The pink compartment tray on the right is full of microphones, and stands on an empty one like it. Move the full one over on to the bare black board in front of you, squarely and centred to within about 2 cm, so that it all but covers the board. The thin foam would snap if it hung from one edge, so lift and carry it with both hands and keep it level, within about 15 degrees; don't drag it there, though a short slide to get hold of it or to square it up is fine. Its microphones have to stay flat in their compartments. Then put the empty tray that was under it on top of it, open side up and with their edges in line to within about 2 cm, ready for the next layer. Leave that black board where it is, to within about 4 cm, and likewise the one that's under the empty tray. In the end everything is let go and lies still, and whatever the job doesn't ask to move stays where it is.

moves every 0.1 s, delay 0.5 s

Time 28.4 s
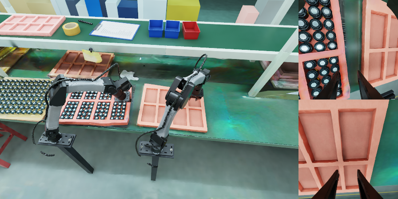C551 R575712419505599510599496487042 L463713414527591532596475491044

R513503499499498504500 L513505496
R508504498499498504500 L509506497499500502500
R507505498500499504500 L507507497
R505504499500499504500 L507505499
R504507499500499504500 L506508498
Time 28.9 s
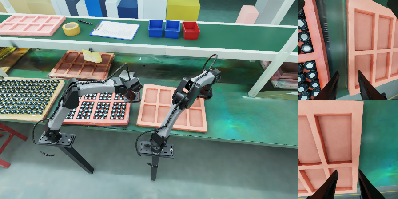C551 R589712420505599510599496486046 L478713414528591532596474490046

R501509499500499504500 L502510498
R500509500500499503500 L502510498
R499510501501499503500 L502510499
R499511501 L502511500
R498513500501500503500 L502512499
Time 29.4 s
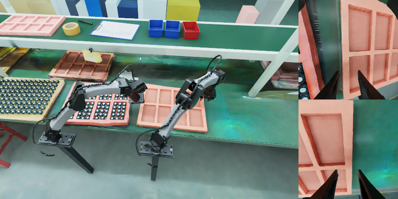C551 R594714419505599509599496487046 L484715414527591531596474490046

R497513499500500503500 L501512500
R497511499500500504500 L500512499
R498509499500500503500 L500509499
R497508499500500503500 L500509499
R497507499500500503500 L499509499
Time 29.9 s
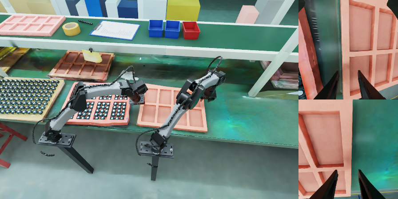C551 R595716419504600509599497488046 L484717413527591531596475491046

R497507498500500504500 L499508499
R496506498500500504500 L499507499
R496506498500500504500 L499508498
R496506499500500504500 L499508498
R496506499500500504500 L499508498
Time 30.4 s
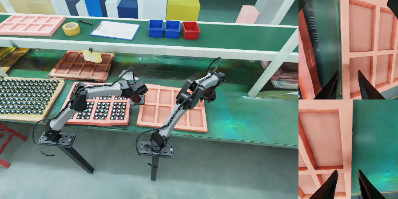C551 R595718420504599509599497488046 L484719414527591531596475491046

R496506499500500504500 L499508499
R496506499500500504500 L499508499
R496506499500500504500 L499507499
R497505499500500503500 L499506499
R499502499 L499505499
L499504499
L499503499
L499503499
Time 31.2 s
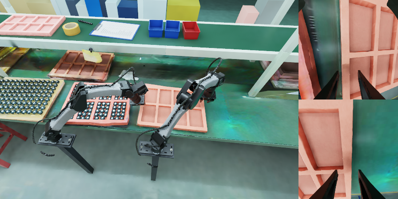C551 R595719420504600509599498488046 L485719414527591531596475491046

L499503499
hold
hold
hold
hold
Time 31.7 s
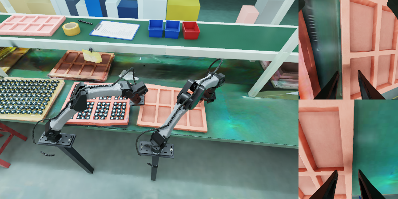C551 R595720419502600510599499487046 L484720413527591531596475491046

hold
hold
hold
R500500500 L500499501
R500501500 L500500501
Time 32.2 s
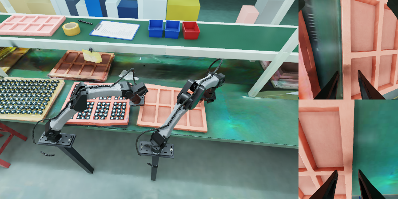C551 R595720419502600510599499488046 L484721413526591531596475491046

R500506500 L500504503500501499500
R499511499 L500509506
R499517499 L500514506
R500521500 L502515506
R503519502 L502516504
R504517503 L502517503
R504514503 L502513503
R503511502 L502509504
R501510501500500500493 L499510502499502501494
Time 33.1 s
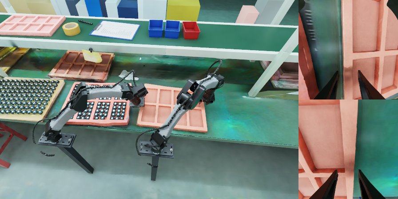C551 R593723418500600508599501488046 L484724413526591531596475490046

R499511499499500501493 L495513500498502504494
R497514496498500502486 L490520497496502506487
R496515495497500503490 L487523496495502508490
R496515495497500503494 L486522495495502508494
R497512496498500502500 L486521495495502508500
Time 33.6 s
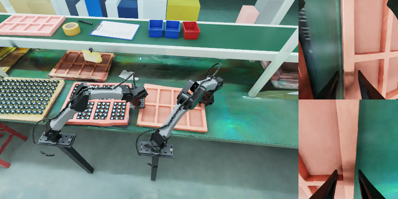C551 R594727419501600509599500488045 L485728413528591531596474490045

R496514495497500502500 L484524494494502509500
R496515494497500502500 L482526493494502509500
R495516494496500503500 L481528492493502510500
R494518493496500503500 L479531491493502511500
R494518493496500503500 L478532490492502512500
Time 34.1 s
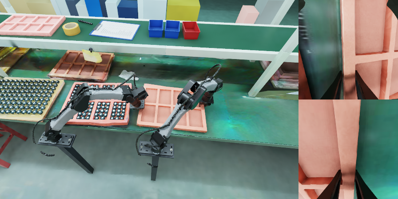C551 R594729418500600508599501488031 L484730413527591531596475489031

R494519492495500504470 L477533490492502512469
R493520492495500504470 L476534490492502512469
R492520492495500504474 L476535490492502513471
R492520492495500504474 L476535490492502513471
R492520492495500504474 L476535490492502513471
R492520492495500504490 L476534490492502513490
R492520492495500504490 L476534490492502513490
R492519492495500504490 L476534490492502513490
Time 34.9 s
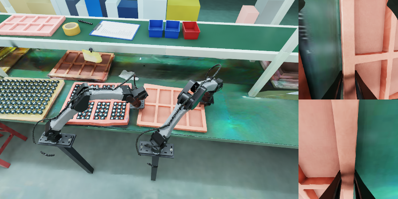C551 R594729418500600508599501488027 L485730413527591531596475489029

R492519492495500504490 L476534490492502513490
R492519492495500504490 L476535489492502513490
R494515494496500503490 L485523493494501508490
R496511496497500502490 L494511496496500502490
R496511496498500502490 L496509496496500502490
R498507498499500501490 L505498500498500497490
R500503500 L512487503500499493490
R500502500500500500490 L514485504501499492490
R500501500 L513484504501499492490
R500500500 L512483505501499492490
R500493500 L512476505501499492490
R500485500 L512469505501499492490
R500476500 L512459505500499492490
R500467500 L511449505500499492490
R496465499 L508448505500499492490
R493467499 L505451504501499492490
R486470500 L498454504501499492490
R479468501 L491453504501499492490
R472466502 L483453504501499492490
R467467502 L478455505501499491490
R464472502502501498490 L475461507502500491490
R463476504502502498490 L474466509502500491490
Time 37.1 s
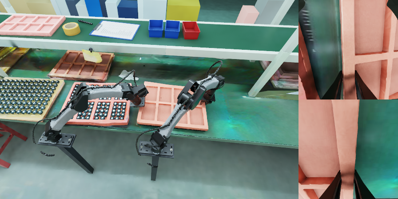C551 R594724419500600508599501488027 L485724413526592530596476490029

R463480504502502498490 L475471510502500490490
R464481505503502498490 L475473510502500490490
R463482504503502497490 L475475510503500490490
R463482504503502497490 L476475510503500490490
R464482504503502497490 L476475510503500490490
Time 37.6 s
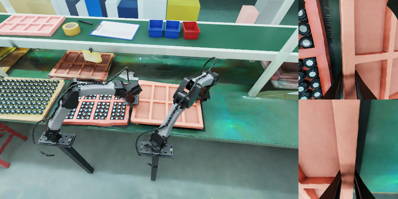C551 R583719419498600506600503491027 L473717411525592530597477492029

R465483505503502497490 L476476511503500491490
R464484505503502498490 L475477511503500491490
R464485505503502498490 L475477510503500491490
R464485505504502497490 L474478510503500491490
R464485504504502497490 L474479510504500491490
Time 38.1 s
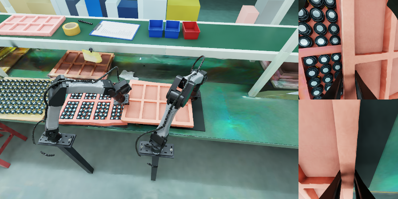C551 R567718420498600505600503492027 L458717411524592530597477493029

R464485504504502497490 L475479510504500491490
R465485506504502497490 L475479510504500491490
R465486506504502497490 L475480511504500491490
R465486505503502497490 L475481510504500491490
R465486505504502497490 L475481510504500491490
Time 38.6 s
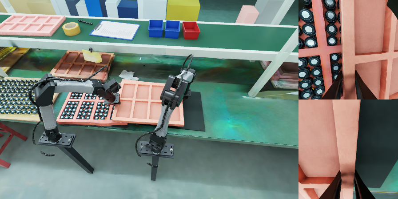C551 R552717422498600505600503493027 L443716412524592530597477494029

R466486505504502497490 L475481510504500491490
R466487504504502497490 L475482510504501491490
R466487505504502497490 L475482510504501491490
R466487504504502497490 L475483510504501491490
R467487505504502497490 L476483510504500491490
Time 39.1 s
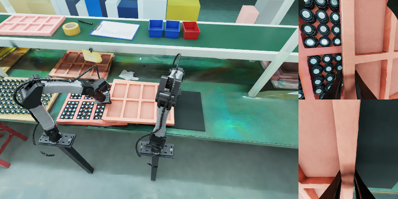C551 R538717423497600505600503494027 L429716412524592530597477495029

R467487504504502497490 L476483509504500491490
R467487504504502497490 L475483509504500492490
R466487504504502497490 L474484509505500492490
R466488504504502497490 L474484509505500492490
R466488505504501497490 L474485509505500492490
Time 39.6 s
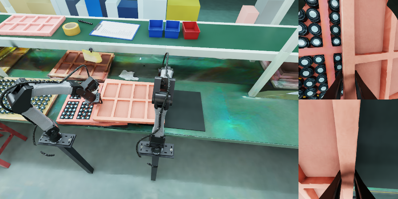C551 R521717425498600505600503495027 L412716412523592530597477496029

R466488506504501498490 L473485509504500493490
R466488507504501497490 L473485509504500493490
R466489508504501497490 L472486508504500493490
R465491507503500497490 L472489506503499493490
R465492507503500497490 L472490504503499493490
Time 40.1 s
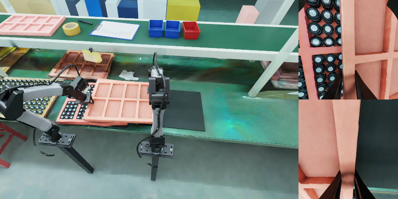C551 R506717425498600505600503496027 L397716412523592531597477497029

R465492507503500497490 L472490504502499493490
R465491507503500497490 L471490504503499493490
R465491507503500497490 L471490504502499493490
R465491507503500497490 L471491503502499493490
R466492506503500497490 L472492502502499493490
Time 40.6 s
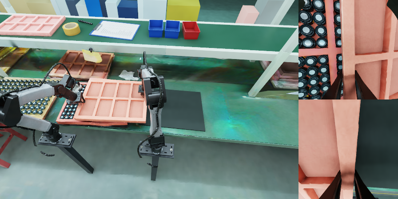C551 R491716427498600506600503496027 L382715413523592532597477497029

R465492506503500497490 L472492502502499493490
R466494506503500497490 L473494502502499493490
R467496506504501497490 L473497503502499493490
R472501506504501497490 L478501504502500493490
R476504507504501498490 L482504505503500493490
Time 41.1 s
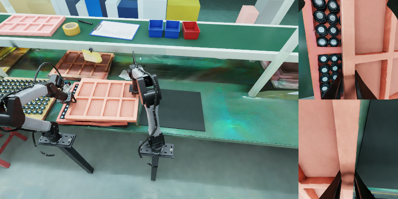C551 R475717428497600505600503498027 L367715413522592532597477499029

R486508508505501498490 L492508506503500493490
R493511509506501498490 L499511506504499493490
R498513506504501498490 L504512501502499493490
R500514502501500498490 L504510497500498494490
R501515499499500497490 L504508492496498495490
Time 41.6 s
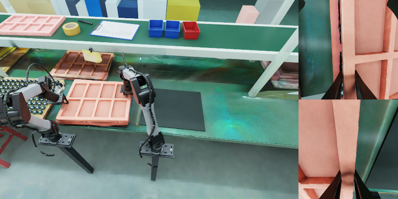C551 R461719428498600504600502499027 L353718412522593530597477500029

R501516496498500497490 L505509487494498495490
R501517496498500497490 L505510486493498495490
R503518495497500497490 L504511484492497495490
R503520493496500497490 L504513482491497495490
R503522492496500496490 L504514480490497496490
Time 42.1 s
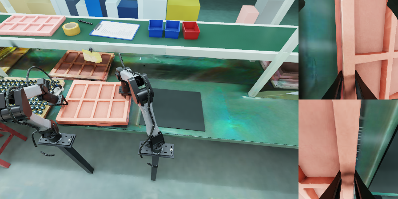C551 R459721429499600506600501499027 L351722414524591533597475499029

R504523491495500496490 L504516478489497496490
R505523491495500496490 L504516477489497496490
R505524491495500496490 L505516476488497495490
R504524491495500496490 L505516476488497495490
R504524491495500496490 L505516476488497495490
R504524491495500496490 L505516476489497495490
R505524491495500495490 L505515476489497495490
R505524491495500495490 L505516476488497495490
R505524491495500495490 L505516476488497495490
R505523491495501496490 L505516476488497495490
R504524491495501496490 L505515476489497495490
R503517494497500496490 L505511483492498495490
R502510498499500497490 L504506489495498496490
R501504501502501497514 L503502495498498496514
R500498505504501498514 L502498501501499497514
R500498504504501498513 L502498501501499497513
R497499504503501499500 L502498500500499497500
R497498504 L501497499
R497496504 L501496499
R497489504503500500511 L501488499500499497510
R496481505503501500511 L501481499500499497510
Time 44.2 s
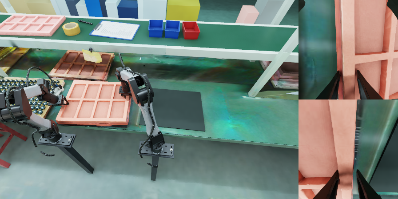C551 R460721429501600507600499499039 L351722414524591533597475499041

R496467505504500500524 L500466501500499498523
R495453506504500500519 L500452502502499498518
R496446504504501500527 L500444503503499499525
R498443501503501500518 L501445500502499498516
R500453497502500499517 L503457495499499497516
R501462495501500499508 L504467493498499497508
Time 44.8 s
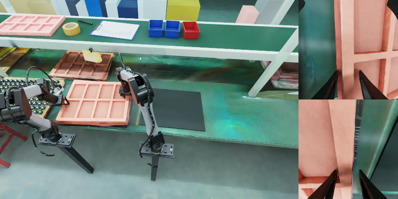C551 R460720429502600506600498499054 L351721413525592531596474500055

R501475495501501499506 L504478493498499497505
R501483496 L503484495499499497500
R499488498 L503487497
R498488501503500500500 L502487500502500498500
R497488502504500500500 L502487502503500498500
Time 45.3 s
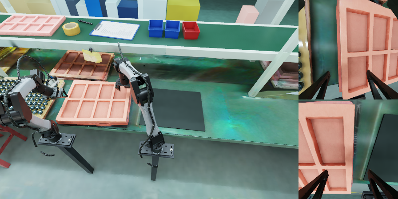C551 R459704432500600509600500498090 L350704415524591534597475499090

R497488503504500500500 L501487503503500498500
R497489504504500501500 L501487503504500498500
R496489504505501501500 L501487503504500498500
R496489504505501501500 L501487503504500498500
R496489504505500501500 L501487503504500498500
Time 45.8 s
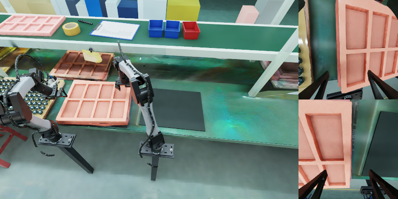C551 R460702430502600506600498499093 L351703413525592531597474501092

R496489504505500501500 L501487503504500498500
R496489504505501501500 L501487503504500498500
R496489504505501501500 L501487503504500498500
R496489504505500501500 L502489503504500498500
R496489504505500501500 L503492502503500498500
R496489504505501501500 L503496501
R496489504505501501500 L502498501
R496489504505501501500 L502498501
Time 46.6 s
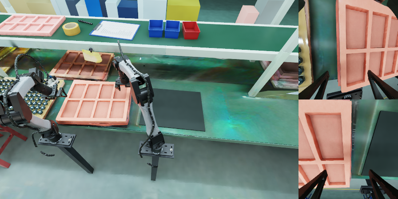C551 R460701430502600506600498499093 L350702413524592531597474501092

R496489504505500501500 L502498501
R496489504505500501500 L502498501
R497489504504500501500 L502498501
R497489505504501501500 L502498501
R497489505505501501500 L502498501
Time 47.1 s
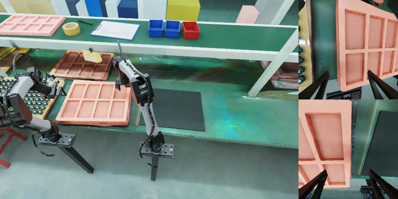C551 R460701430502600506600498499093 L351700413525591533596473501092

R498491504504501500500 L501498501
R498492503504500500500
R498492503504500500500
R498492503504500500500
R498492503504500500500
R498492503504500500500
R499492503504501500500
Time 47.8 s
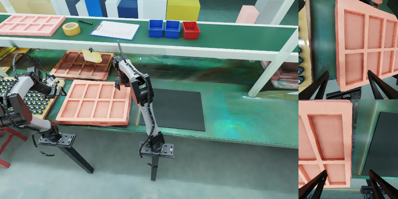C551 R459701430501600507600499498093 L351700413526591533596473500092

R500492504503501500500
R501493504503501500500
R501493503
R501494503
R502494503
R502494502
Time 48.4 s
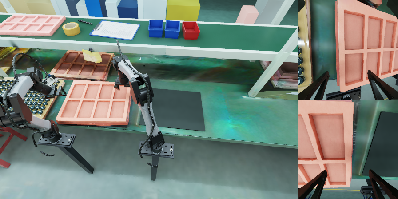C551 R459701430502600507600499499093 L351699413526591533596472500092

R501494502
R501494503
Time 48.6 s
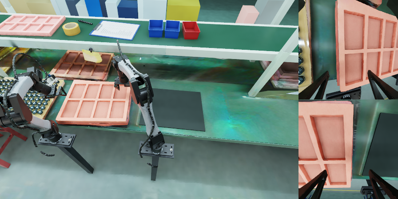C551 R459700430501600508600499498093 L351699413526591533596472500092

done
